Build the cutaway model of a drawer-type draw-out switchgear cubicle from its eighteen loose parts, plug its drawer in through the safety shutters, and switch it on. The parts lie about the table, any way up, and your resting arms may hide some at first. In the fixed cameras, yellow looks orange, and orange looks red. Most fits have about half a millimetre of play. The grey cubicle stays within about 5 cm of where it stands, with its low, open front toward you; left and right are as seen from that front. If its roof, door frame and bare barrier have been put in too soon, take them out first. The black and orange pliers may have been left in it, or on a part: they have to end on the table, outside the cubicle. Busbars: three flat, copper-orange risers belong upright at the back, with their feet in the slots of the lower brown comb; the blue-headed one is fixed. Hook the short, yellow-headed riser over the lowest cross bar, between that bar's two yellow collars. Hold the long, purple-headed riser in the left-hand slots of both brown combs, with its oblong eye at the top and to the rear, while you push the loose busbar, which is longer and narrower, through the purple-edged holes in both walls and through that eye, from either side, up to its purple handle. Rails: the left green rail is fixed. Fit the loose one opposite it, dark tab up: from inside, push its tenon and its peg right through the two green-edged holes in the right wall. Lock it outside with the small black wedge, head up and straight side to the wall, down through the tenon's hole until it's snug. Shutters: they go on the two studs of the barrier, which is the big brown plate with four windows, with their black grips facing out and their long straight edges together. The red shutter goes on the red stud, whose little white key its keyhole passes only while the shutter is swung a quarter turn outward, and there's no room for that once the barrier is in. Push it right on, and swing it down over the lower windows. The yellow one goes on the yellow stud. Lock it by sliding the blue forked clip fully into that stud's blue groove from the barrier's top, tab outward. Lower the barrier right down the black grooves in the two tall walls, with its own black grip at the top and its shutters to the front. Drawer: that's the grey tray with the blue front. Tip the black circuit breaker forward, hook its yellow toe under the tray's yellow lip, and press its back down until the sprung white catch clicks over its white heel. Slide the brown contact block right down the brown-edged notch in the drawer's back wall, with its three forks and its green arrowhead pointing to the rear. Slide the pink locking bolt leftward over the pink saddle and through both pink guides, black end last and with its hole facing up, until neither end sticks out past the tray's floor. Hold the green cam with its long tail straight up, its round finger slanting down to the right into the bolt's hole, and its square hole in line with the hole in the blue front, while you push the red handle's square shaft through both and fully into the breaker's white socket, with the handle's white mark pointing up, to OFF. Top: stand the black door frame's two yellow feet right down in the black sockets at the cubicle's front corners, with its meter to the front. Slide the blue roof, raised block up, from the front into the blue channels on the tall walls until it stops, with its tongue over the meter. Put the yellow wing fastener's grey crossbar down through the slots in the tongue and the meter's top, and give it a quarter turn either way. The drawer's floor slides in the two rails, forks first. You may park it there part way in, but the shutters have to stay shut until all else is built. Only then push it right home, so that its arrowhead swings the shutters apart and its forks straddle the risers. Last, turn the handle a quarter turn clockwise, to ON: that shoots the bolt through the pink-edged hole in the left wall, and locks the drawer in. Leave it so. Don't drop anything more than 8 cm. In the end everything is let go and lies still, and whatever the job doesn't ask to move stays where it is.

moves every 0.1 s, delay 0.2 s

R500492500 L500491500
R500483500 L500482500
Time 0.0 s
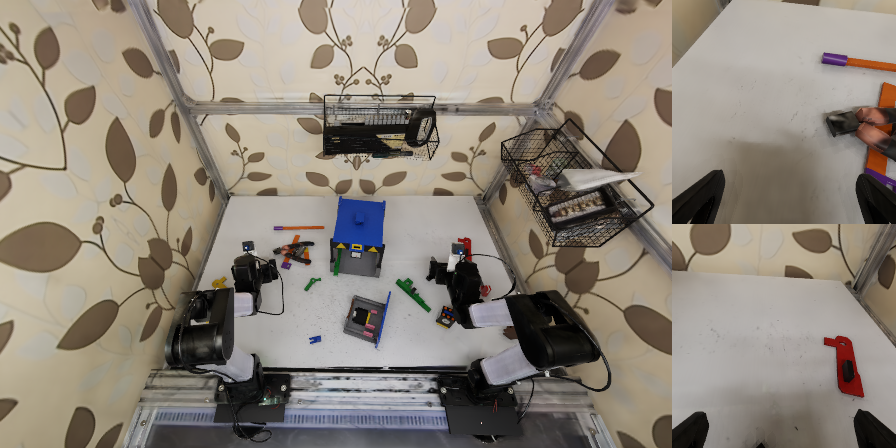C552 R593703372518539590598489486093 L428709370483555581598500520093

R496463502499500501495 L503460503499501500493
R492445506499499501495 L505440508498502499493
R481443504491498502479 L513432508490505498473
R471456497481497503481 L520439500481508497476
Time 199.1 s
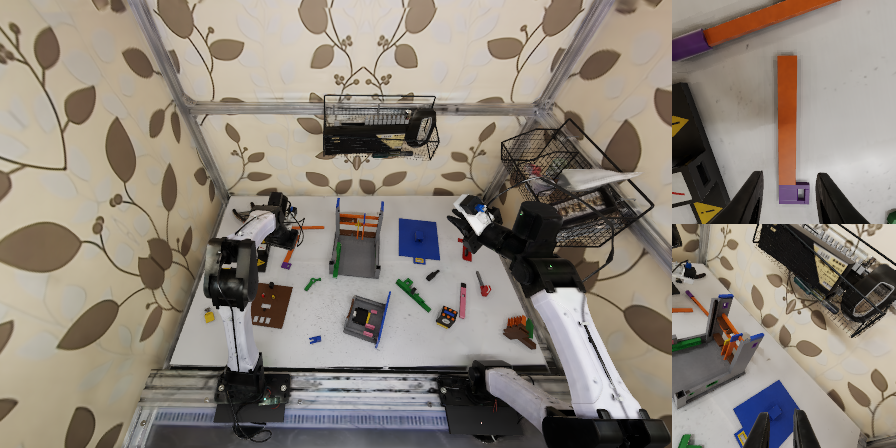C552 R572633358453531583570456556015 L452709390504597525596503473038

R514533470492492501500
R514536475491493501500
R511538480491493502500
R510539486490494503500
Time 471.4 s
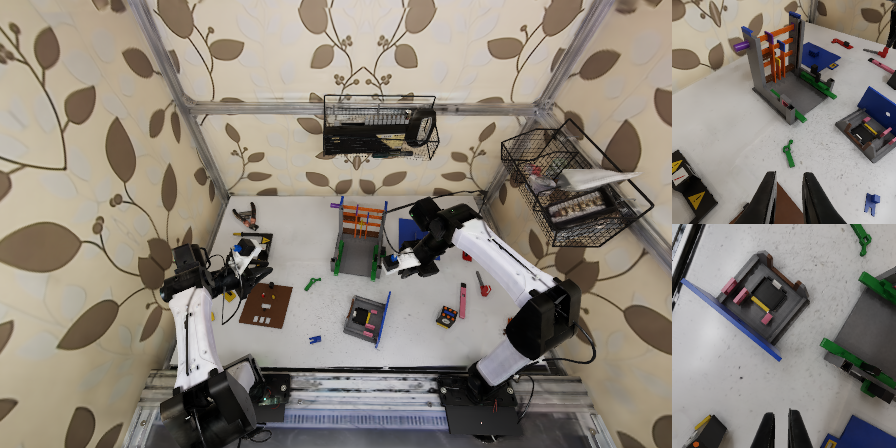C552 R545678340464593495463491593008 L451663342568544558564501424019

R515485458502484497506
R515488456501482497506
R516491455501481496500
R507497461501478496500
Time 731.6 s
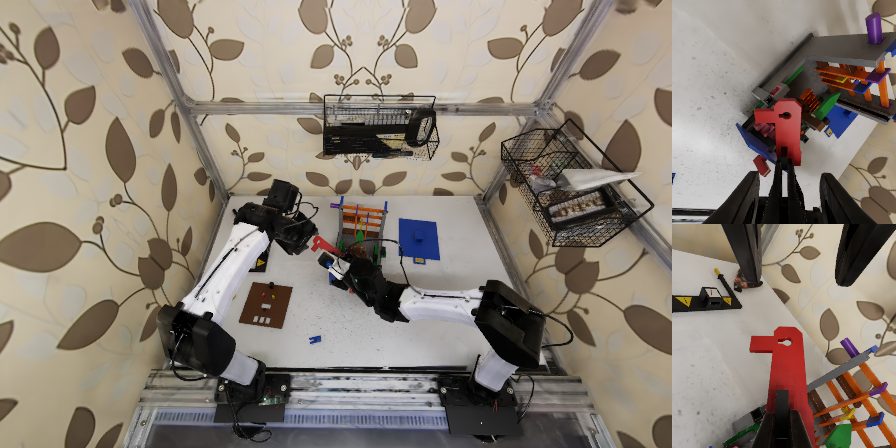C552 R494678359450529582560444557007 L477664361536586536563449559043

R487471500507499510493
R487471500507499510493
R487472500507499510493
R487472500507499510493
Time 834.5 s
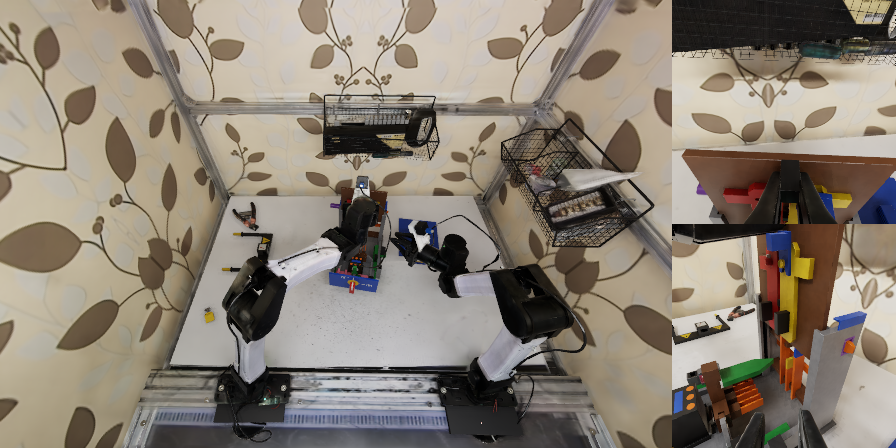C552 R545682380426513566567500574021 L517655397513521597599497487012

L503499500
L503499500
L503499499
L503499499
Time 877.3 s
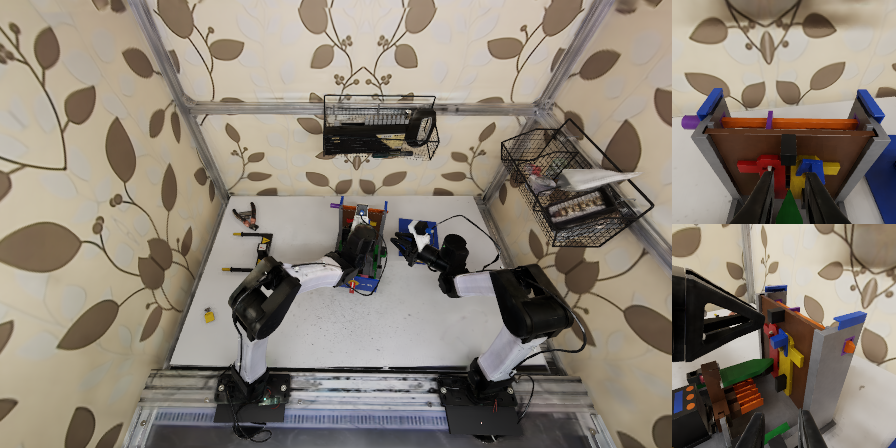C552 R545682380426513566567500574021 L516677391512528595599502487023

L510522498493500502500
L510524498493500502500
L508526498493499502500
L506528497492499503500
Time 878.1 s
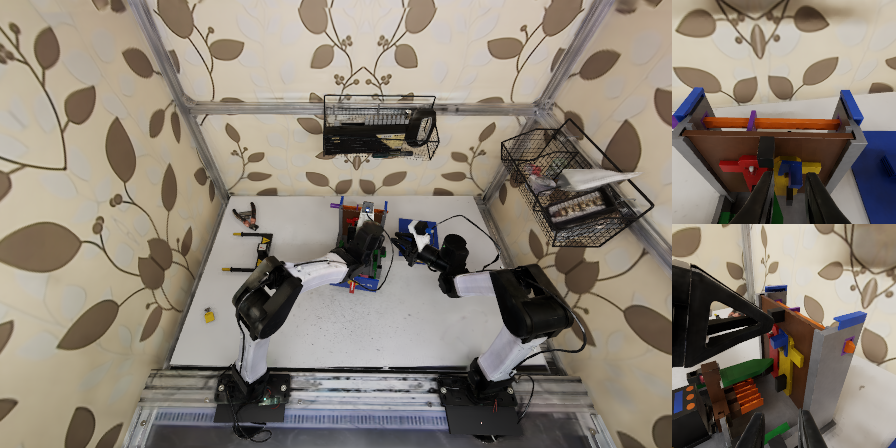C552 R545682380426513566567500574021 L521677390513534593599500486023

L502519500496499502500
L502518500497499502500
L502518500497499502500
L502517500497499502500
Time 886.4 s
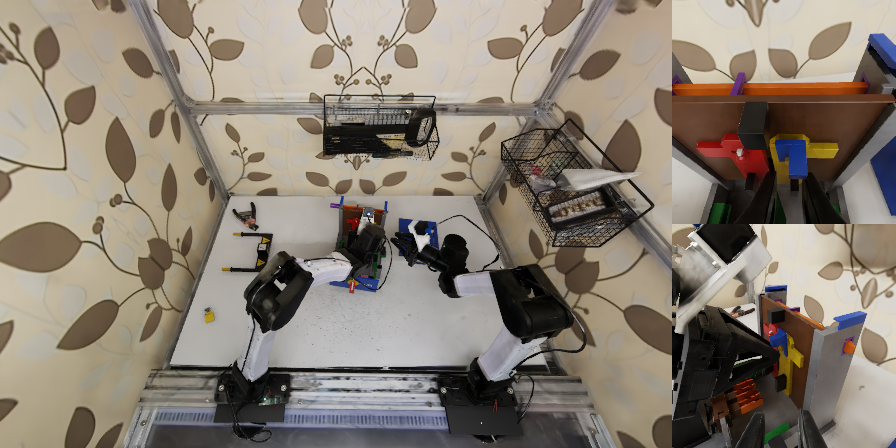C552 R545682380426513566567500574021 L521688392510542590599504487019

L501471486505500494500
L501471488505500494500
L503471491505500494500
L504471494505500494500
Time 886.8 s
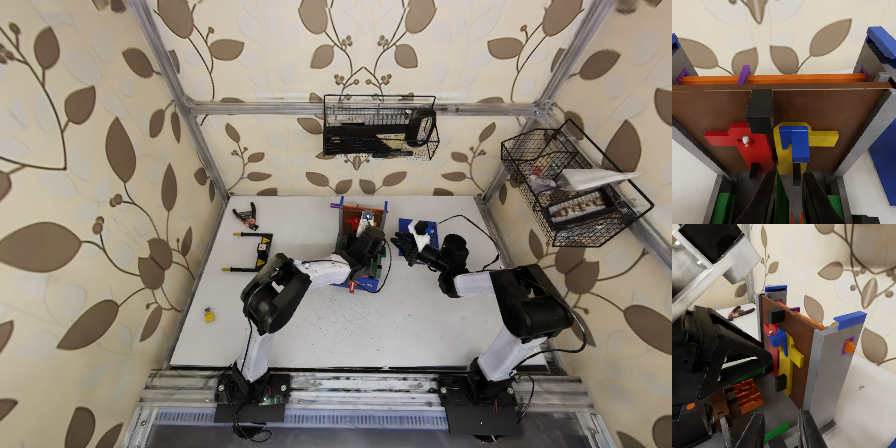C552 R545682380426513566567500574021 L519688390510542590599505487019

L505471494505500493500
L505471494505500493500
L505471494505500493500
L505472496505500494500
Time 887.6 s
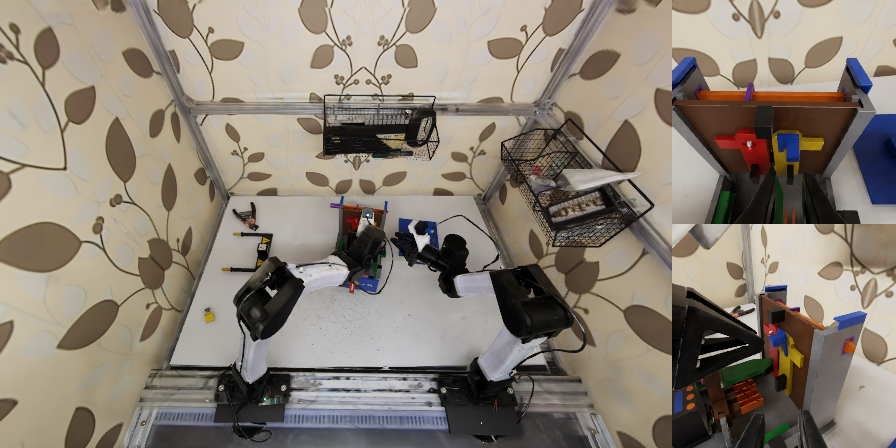C552 R545682380426513566567500574021 L520682388512538592599501487019

hold
hold
hold
hold
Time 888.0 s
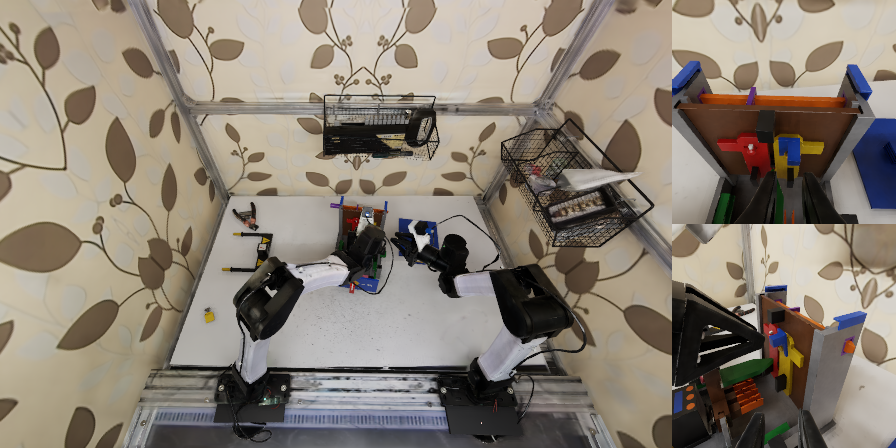C552 R545682380426513566567500574021 L520681388512538592599500488019

hold
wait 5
R511493497498501496500 L490494496500501501500
R522487494496502492500 L480486492499500502500
R530480486495502489500 L470480485499500503500
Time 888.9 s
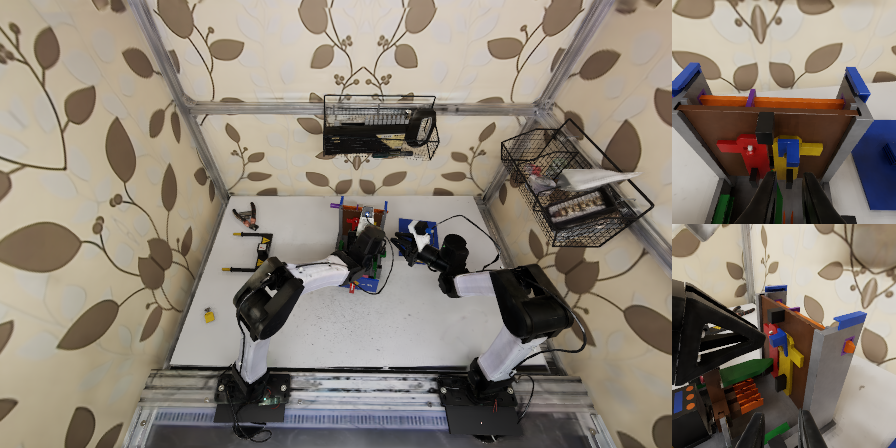C552 R546683380426514566567500574021 L520681388512537592599500487019

R531476478494500488500 L465472480499501503500
R528483473492498488500 L460473479499501504500
R517496479491497491500 L470486485498501505500
R513502474489496492500 L472495483496502506507
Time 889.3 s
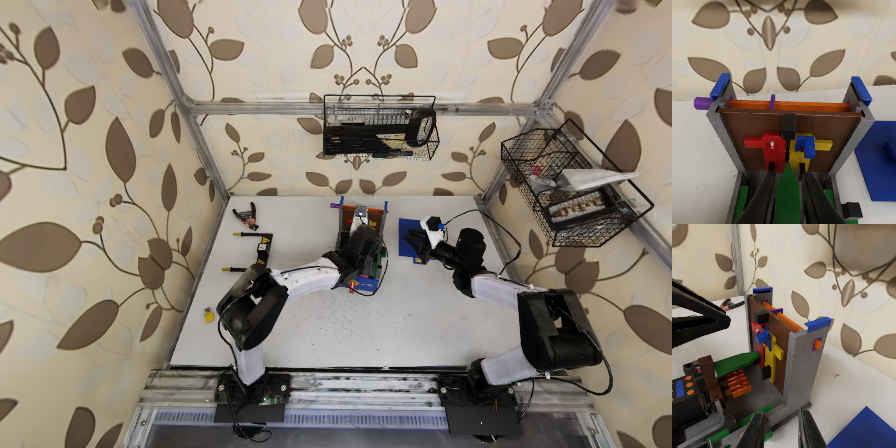C552 R557673377432522570571494571021 L512672383511535593599500488019

R513502468489496493500 L470500480495503507507
R517494461490496493500 L462499474495502508500
R512489470495497495500 L471495481497502506500
R507491467494496496500 L472495480497502505500
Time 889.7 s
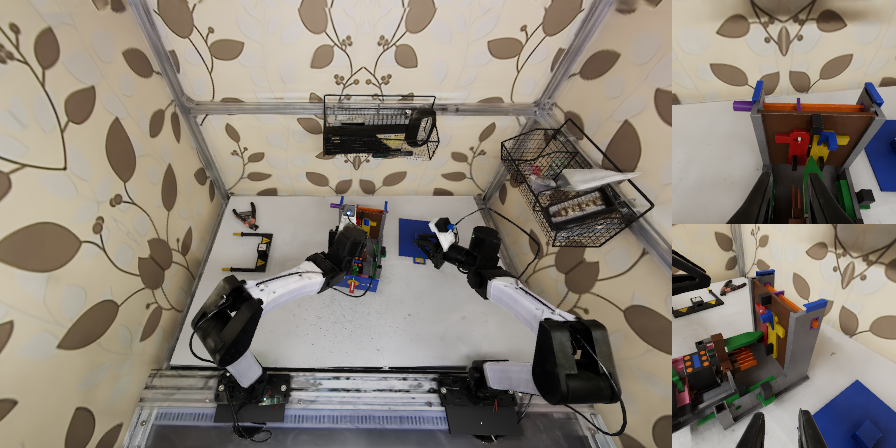C552 R563672369434533568570495571021 L503668377510537592599503489025

R506496462492495496500 L470501477496503506500
R510493455491496496500 L462506472494502507500
R506492465494496498500 L472504479496502506500
R502493463494495499500 L474504478496503505507
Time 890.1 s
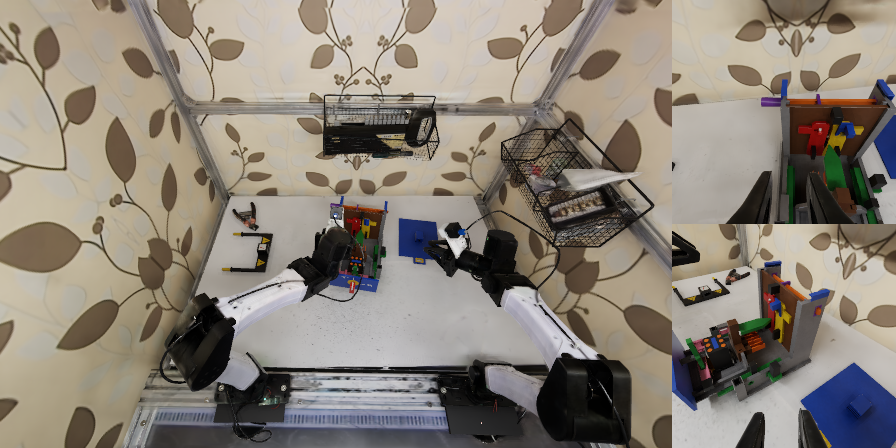C552 R567669360436539566570494571021 L494664371509537592599505489025

R500497459493495499500 L472511475495503506507
R502495453493496499500 L464514469494503507500
R500493463495496500500 L473509477495502506500
R499503463495495500500 L479507483494502510500
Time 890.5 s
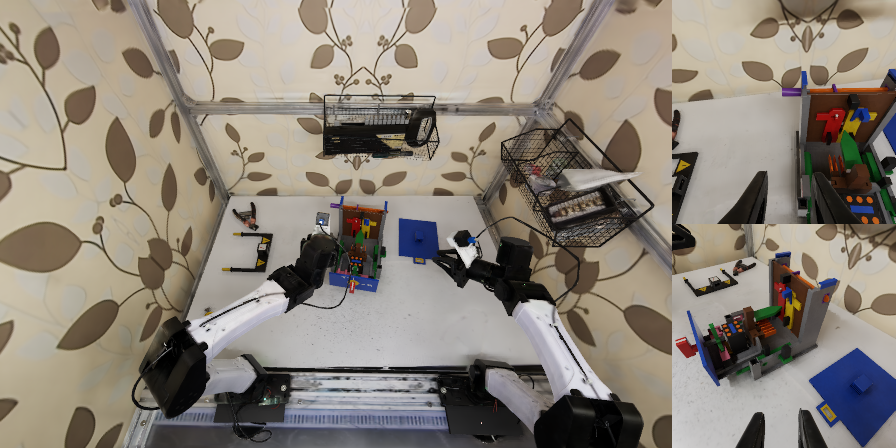C552 R569666350437543564569495572021 L485663364508538592599507489032

R499514461494495501500 L482510486492503514500
R500519457494496501500 L480510486491503516500
R507516468495495501500 L482501492491503519505
R514511482495495502500 L488494499491503522505
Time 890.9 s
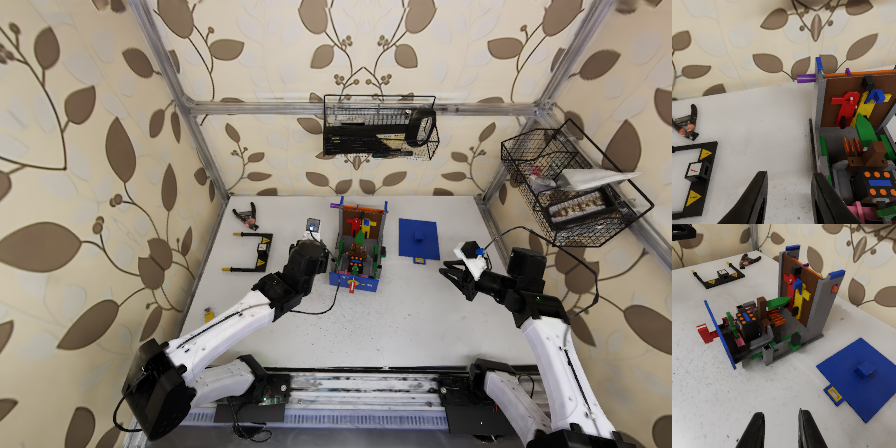C552 R571667340437545564569495572021 L479664360505542591598515488032

R518499499495495503500 L490497508489504525505
R516484507498493503500 L488507512487503528500
R510476507502493503500 L484517514485503530500
R507477505503494503500 L483520513484504530500
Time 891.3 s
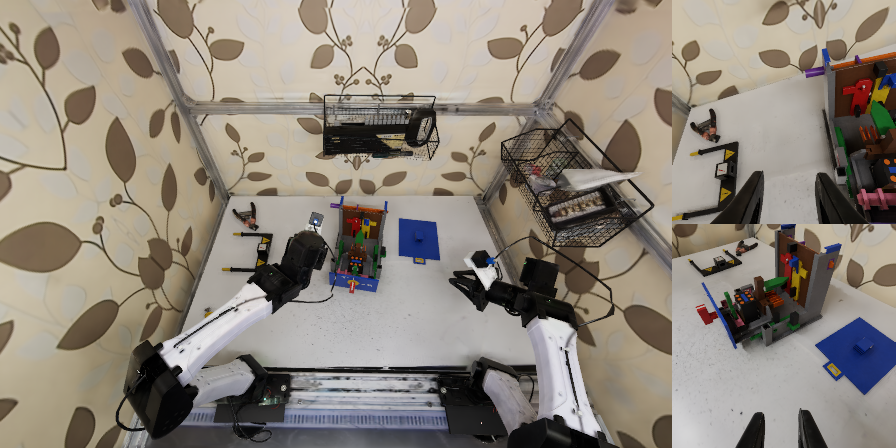C552 R579670339439549562571498571021 L478659362501547588594529484038

R499486497502494504500 L482518514484505528505
R495490495501495504500 L481517514484505527505
R493494493500496504500 L481517514483506526505
R493493494500497504500 L481518514482507526500
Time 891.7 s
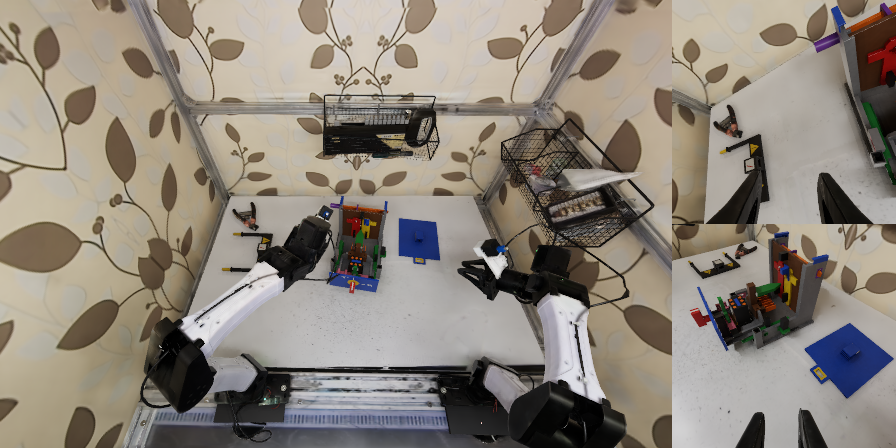C552 R583665343437549561568497573021 L475663370488558581582552475042

R494493495500497504500 L479519513481507525500
R494493495500497504500 L479520512480508524500
R495494496500498504500 L478521511479508523500
R496496497500499503500 L478522510478509523500
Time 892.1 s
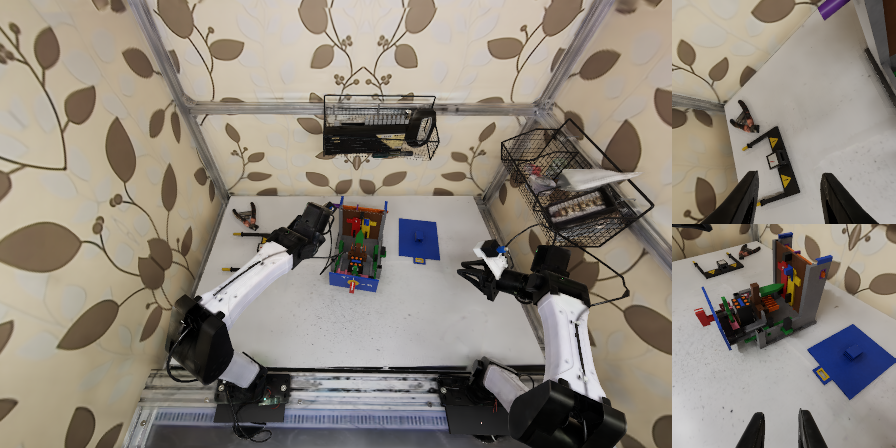C552 R582665342436548560567497574021 L472666376479564574569563464045

R498498498 L477523508477509522506
L476524507477509521506
L475525505476510520506
L474525505475510519500
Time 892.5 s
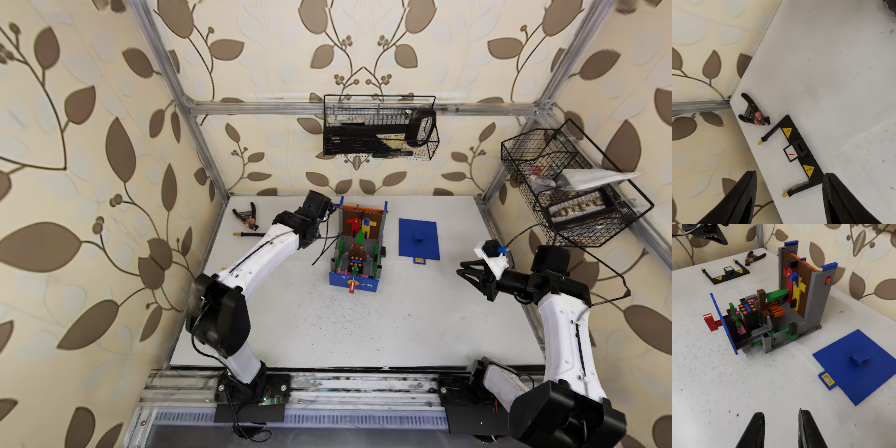C552 R581664341434546559566499575021 L467672384468571562550568447050

L473525503474510518500
L472526502473510517500
L472527500472511516500
L471528498471511515500
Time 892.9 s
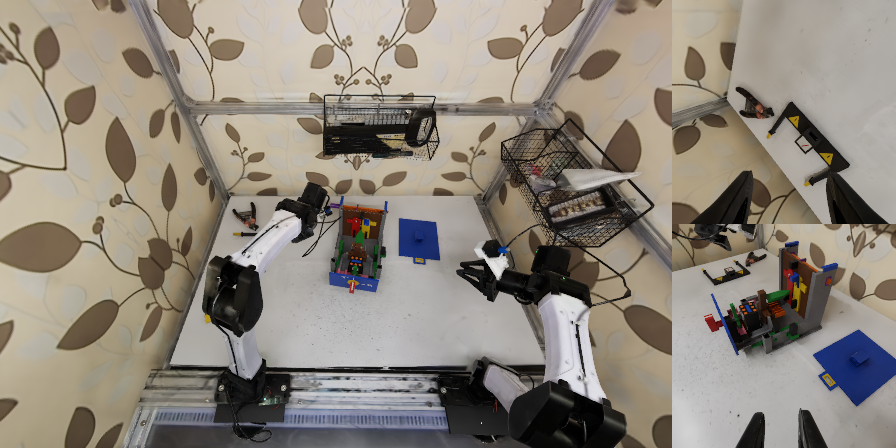C552 R581664341434546559566499575021 L461678389460576551534564431052

L471528496470511513500
L470529494470511512500
L470529492469512510500
L470530490468512509500
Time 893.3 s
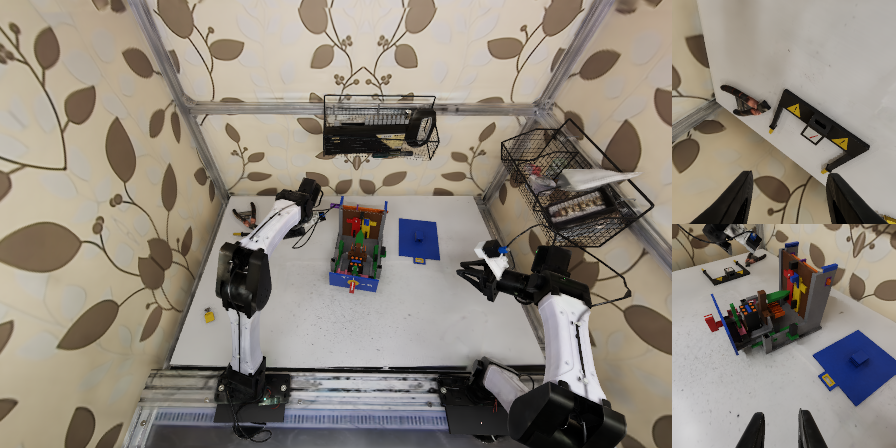C552 R581664341434546559566499575021 L453686394453580537520550416052

L470530488467512508500
L471530486467512507500
L472530483468511505500
L475528481470510503500
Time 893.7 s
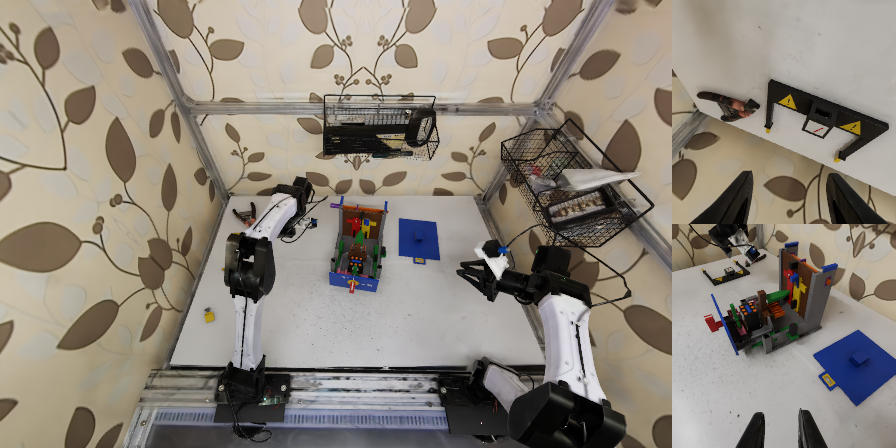C552 R581664341434546559566499575021 L445694397448582523507531405052

L478525481473508502500
L485518482478506500500
L489516482484504499500
L491515483487503499500
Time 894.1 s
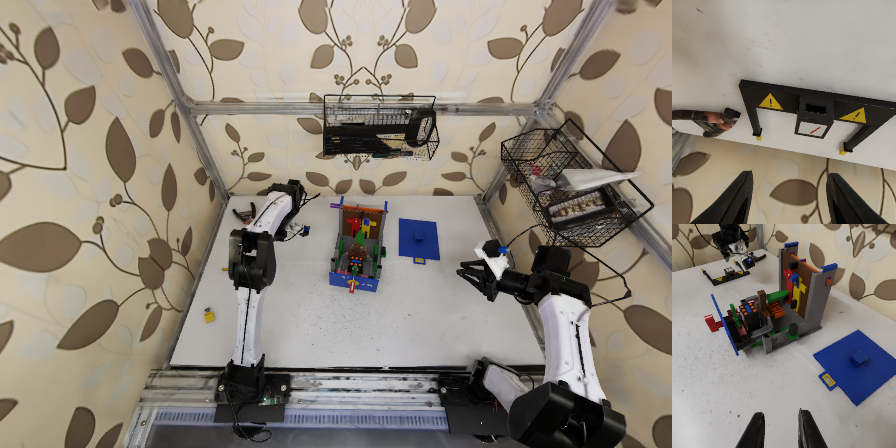C552 R581664341434546559566499575021 L438701397446583511499513401052

L492516483489501499500
L492517485490501499500
L492517486491500499500
L492517486492500499500
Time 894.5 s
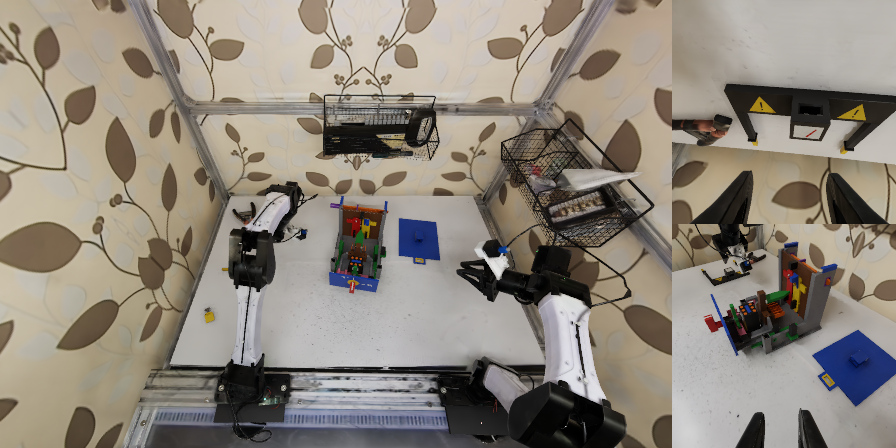C552 R581663341434546559566499575021 L437703396446584509497509400052

L491517486492500499500
L492515486492500499500
L494510487493500498500
L496508487493500498500
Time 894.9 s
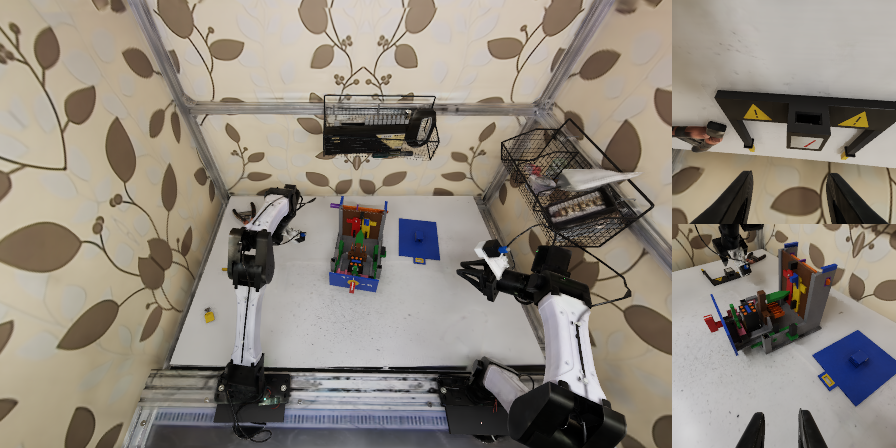C552 R581663341434546559566499575021 L435706396446584508497508400052

L496507486492500499500
L497506486492500499500
L497506486492500499500
L497506486493499499500
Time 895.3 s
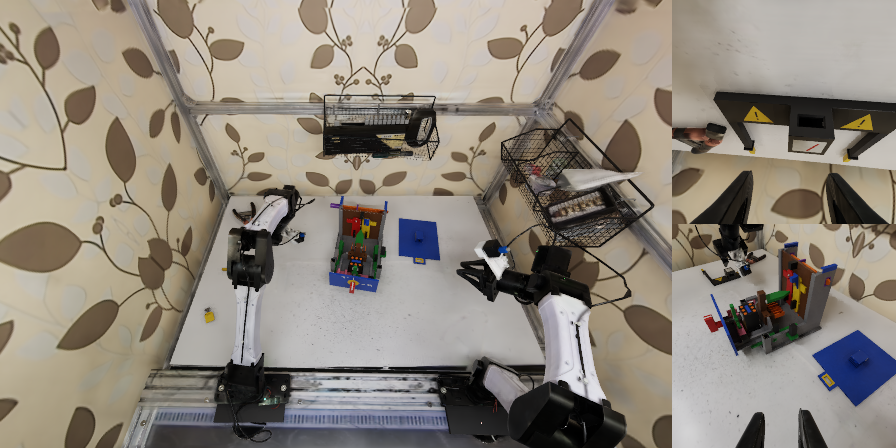C552 R581663341434546559566499575021 L435706396446584509497508400052

L498506488494499499500
L499504491495500499500
L500502495
L501501498
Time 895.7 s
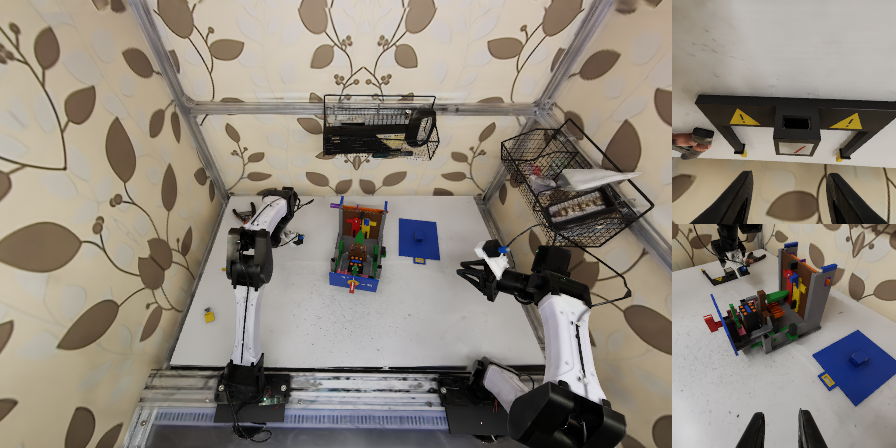C552 R581664341434546559566499575021 L434708393447584504497503400052

hold
hold
hold
hold
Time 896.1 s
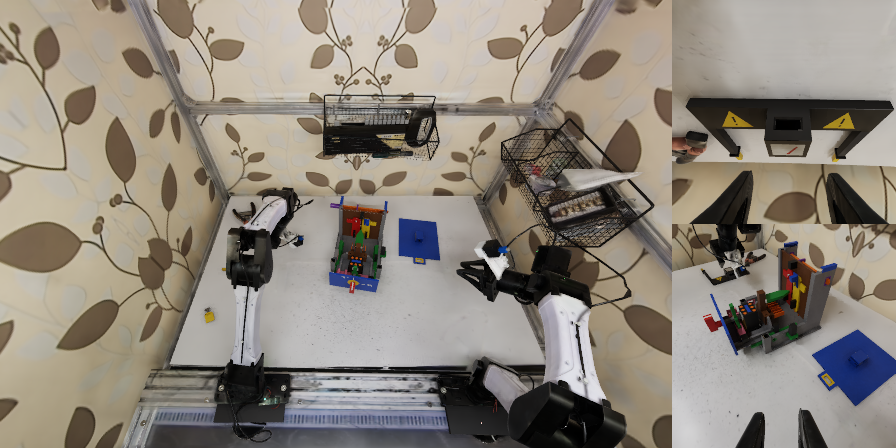C552 R581664341434546559566499575021 L434708392447585503497502400052

L496508502
L492515502
L489520502
L488520504
L490517507
L493514508503500500500
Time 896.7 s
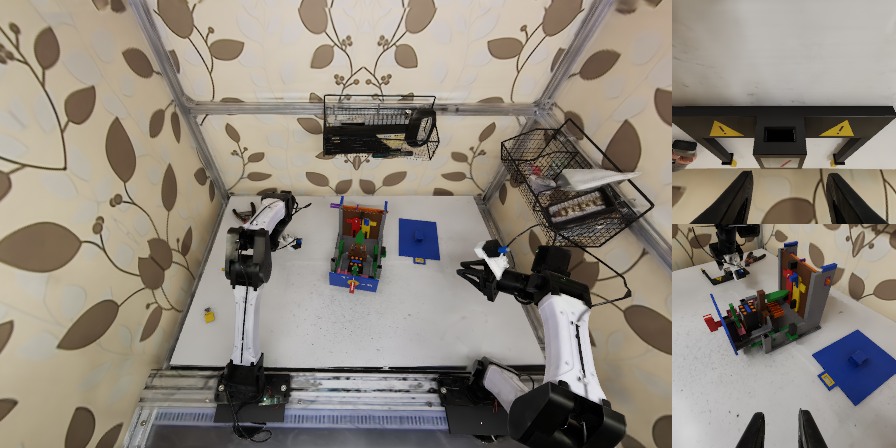C552 R581664341434546559566499575021 L431712391447585501497499400052

L494512507503501500500
L495511506503501500500
L496508505
L496506506503500501500
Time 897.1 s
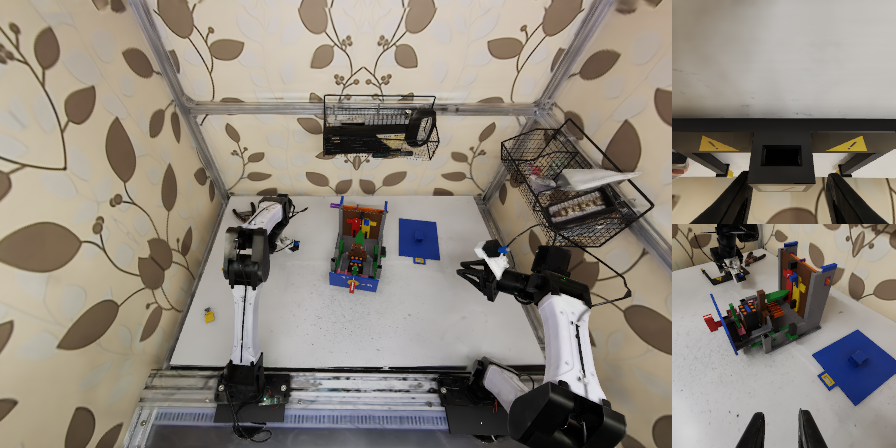C552 R581664341434546559566499575021 L429716391447585501497499400052

L496506507503500501500
L496507505
L495507504
L496506504
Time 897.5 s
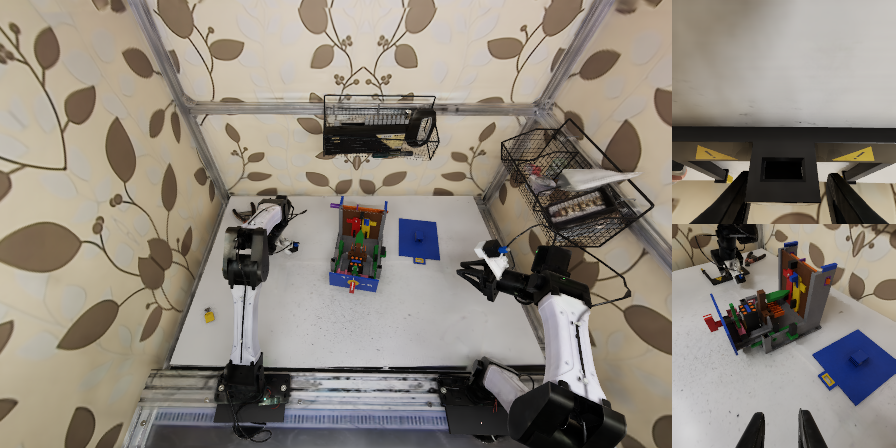C552 R581664341434546559566499575021 L428717392447585502497501400052

L497504504
L498503504502500501460
L498502504502500501460
L498502503501500501466
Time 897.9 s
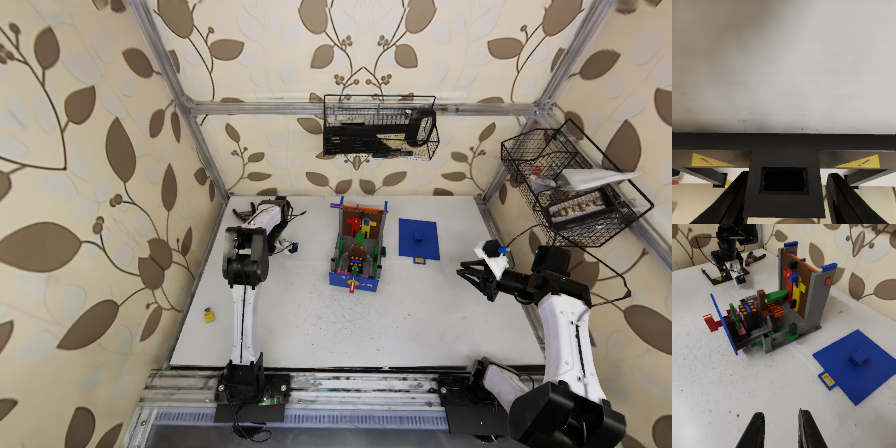C552 R581664341434546559566499575021 L428718392447585502497501400034

L498502502501500501467
L498502502501500501467
L498502502501500501467
L498502501
